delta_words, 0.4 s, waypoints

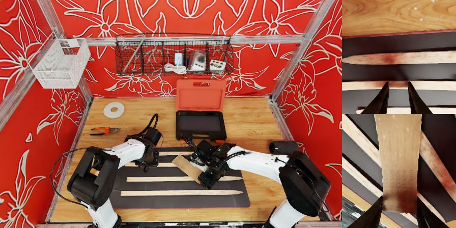R 154 837 323, -11 99 0, 69 7 72, 57. L -113 855 418, 0 98 20, 100 1 -1, 37. Camera 875, -1 76 65, 100 1 0

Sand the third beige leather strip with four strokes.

R right 2 down 7 away 2 tipaway 3 cw 1 close 16 L left 2 down 10 near 6 tipnear 1 tipleft 1 open 1
